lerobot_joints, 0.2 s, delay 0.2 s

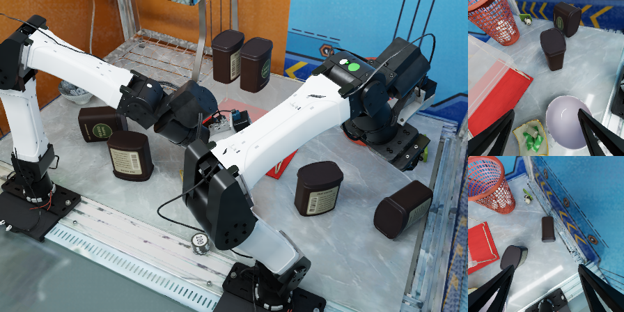R joints -31 59 76 -72 -1 -2, 208 -425 282, 51 -29 -81, -49 -87 1, 94. L joints -73 98 71 -19 -16 -2, 181 -129 154, 46 -56 -69, -86 -49 -17, 94. Camera -437 -434 807, 66 32 -68, 44 -90 0
{"right_j1.pos": -31.4, "right_j2.pos": 58.6, "right_j3.pos": 76.3, "right_j4.pos": -71.8, "right_j5.pos": -1.2, "right_j6.pos": -2.0, "right_grip.pos": 99, "left_j1.pos": -73.2, "left_j2.pos": 97.9, "left_j3.pos": 71.5, "left_j4.pos": -19.2, "left_j5.pos": -16.0, "left_j6.pos": -2.4, "left_grip.pos": 99}

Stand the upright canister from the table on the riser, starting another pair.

{"right_j1.pos": -32.5, "right_j2.pos": 58.5, "right_j3.pos": 75.6, "right_j4.pos": -71.7, "right_j5.pos": -3.2, "right_j6.pos": -2.1, "right_grip.pos": 100, "left_j1.pos": -76.5, "left_j2.pos": 110.9, "left_j3.pos": 81.8, "left_j4.pos": -6.4, "left_j5.pos": -25.0, "left_j6.pos": -14.0, "left_grip.pos": 100}
